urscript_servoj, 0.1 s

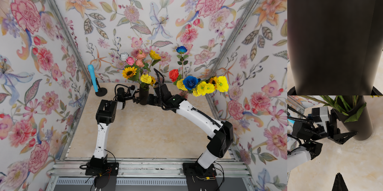R joints 41 98 91 -34 -1 41, 368 17 244, 56 50 -66, 18 -85 -50, 0. L joints -10 142 87 55 65 -1, 530 61 112, 26 -96 -1, -96 -26 2, 86. Camera -117 55 881, 63 -1 -77, 0 -100 1
servoj([0.7126, 1.7058, 1.5825, -0.5929, -0.0137, 0.7112]) # right
rq_move(255) # right
servoj([-0.1710, 2.4707, 1.5183, 0.9576, 1.1399, -0.0259]) # left
rq_move(19) # left

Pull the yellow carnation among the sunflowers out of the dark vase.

servoj([0.7182, 1.7092, 1.5789, -0.5863, 0.0032, 0.7098]) # right
rq_move(35) # left
